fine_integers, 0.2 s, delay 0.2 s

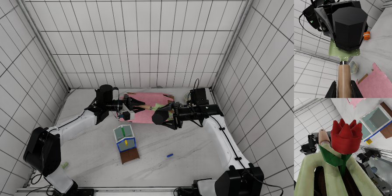R 271 -124 309, 14 92 -35, -55 -22 -80, 65. L 340 -33 295, 5 -99 -10, -44 7 -89, 23. Camera -130 -64 898, 66 1 -75, 0 -100 -1
27104,-12374,30878,-18264,6586,2544,6456,34040,-3326,29455,5402,-20837,19017,2260

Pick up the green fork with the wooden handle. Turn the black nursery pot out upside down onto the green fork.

27714,-12299,30316,-16821,9224,6172,2370,34531,-2945,28258,7322,-19038,15651,0
